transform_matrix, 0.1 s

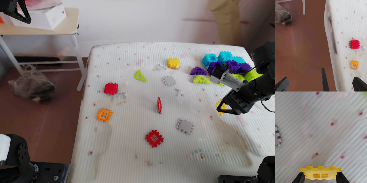R 245 -269 73, 25 26 -93, 72 -70 -1, 47. L 276 350 321, 47 -2 -88, -3 -100 1, 95. Camera -99 22 501, 67 1 -75, 5 -100 3
right matrix: 0.653 0.716 0.247 0.245 0.666 -0.699 0.263 -0.269 0.361 -0.008 -0.933 0.073; gripper: 0.047
left matrix: 0.883 -0.029 0.469 0.276 -0.020 -1.000 -0.023 0.350 0.470 0.011 -0.883 0.321; gripper: 0.095

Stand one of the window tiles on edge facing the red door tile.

right matrix: 0.444 0.851 0.280 0.251 0.709 -0.525 0.471 -0.232 0.548 -0.011 -0.836 0.089; gripper: 0.003
left matrix: 0.882 -0.028 0.470 0.276 -0.020 -1.000 -0.023 0.350 0.470 0.011 -0.883 0.321
